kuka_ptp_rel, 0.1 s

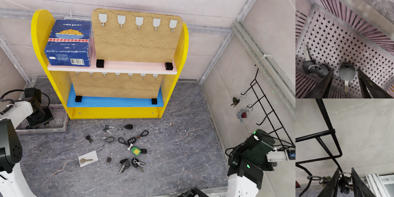R joints -39 50 50 -25 47 33, 126 -572 307, 2 -95 -30, -97 6 -25, 28. L joints 11 124 87 -41 -7 -20, 437 408 18, 19 14 -97, 54 -84 -2, 53. Camera 1 2 861, 57 -16 -81, -9 -99 14

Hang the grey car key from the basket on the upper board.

R: PTP_REL {A1 -0.05, A2 -0.05, A3 -0.13, A4 0.03, A5 -0.13, A6 -0.07}
R: GRIP(17.9)
L: PTP_REL {A1 0.00, A2 -0.03, A3 -0.05, A4 0.01, A5 -0.01, A6 -0.01}
L: GRIP(53.9)
